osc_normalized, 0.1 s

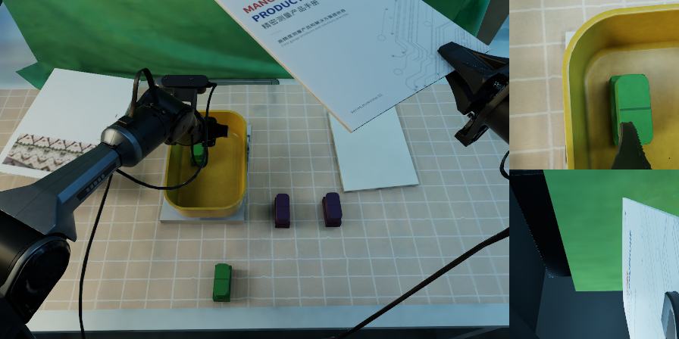R 328 -214 432, 85 53 2, -1 5 -100, 4. L 443 129 128, 48 -3 -87, -6 -100 0, 45. Camera -4 5 732, 52 1 -86, 1 -100 -1

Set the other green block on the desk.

[0.000, 0.000, 0.000, 0.000, 0.000, 0.000, 1.00, 0.015, 0.006, -0.006, 0.001, 0.018, 0.011, 0.12]
